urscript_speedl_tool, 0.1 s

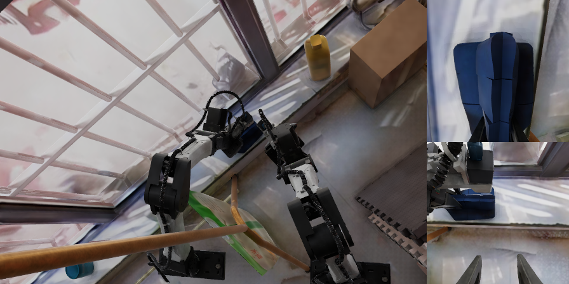R -173 1300 240, -41 77 48, 76 0 65, 40. L -316 1391 260, 21 97 16, 68 -2 -73, 25. Camera 1429, -27 95 18, 96 28 0

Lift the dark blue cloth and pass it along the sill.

speedl(in_tool([0.000, 0.000, 0.000, 0.00, 0.00, 0.00]), a=5) # right
rq_move(146) # right
speedl(in_tool([-0.263, -0.031, -0.082, 0.07, -0.02, -0.34]), a=5) # left
rq_move(223) # left
